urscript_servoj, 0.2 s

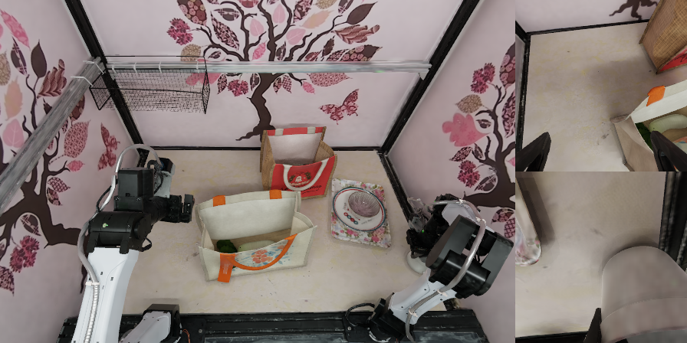R joints -38 99 66 -65 4 -26, 202 -480 59, -16 3 -99, -20 -98 1, 7. L joints -4 58 76 -63 5 5, 266 277 308, 71 -12 -70, -17 -99 0, 95. Camera -124 68 896, 64 -3 -77, -2 -100 2
servoj([-0.6709, 1.7360, 1.1548, -1.1371, 0.0752, -0.4539]) # right
rq_move(235) # right
servoj([-0.0624, 1.0194, 1.3351, -1.0924, 0.0928, 0.0792]) # left
rq_move(3) # left

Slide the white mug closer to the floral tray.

servoj([-0.6651, 1.7290, 1.1641, -1.1533, 0.0722, -0.4471]) # right
rq_move(255) # right
rq_move(0) # left
